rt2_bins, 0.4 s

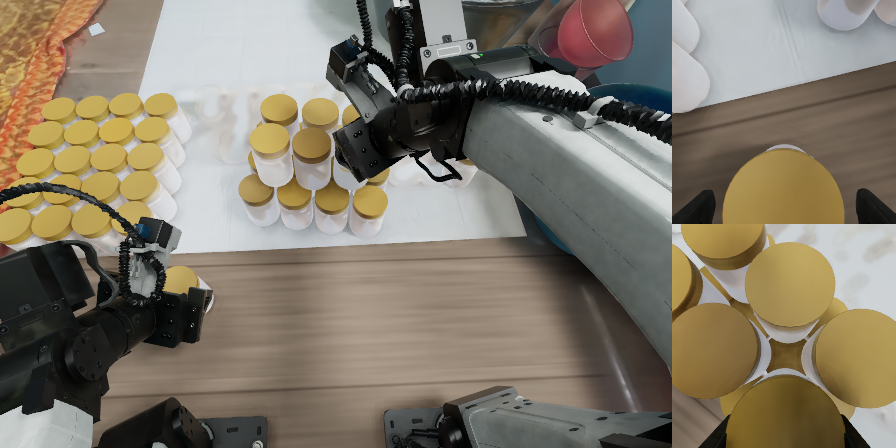R 366 -54 176, 47 34 -81, 59 -81 0, 55. L 197 206 73, 56 -12 -82, -22 -97 -1, 83. Camera 50 -3 550, 46 -4 -89, -4 -100 2

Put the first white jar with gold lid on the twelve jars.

0 128 128 128 128 129 128 142 128 128 128 128 128 128 31
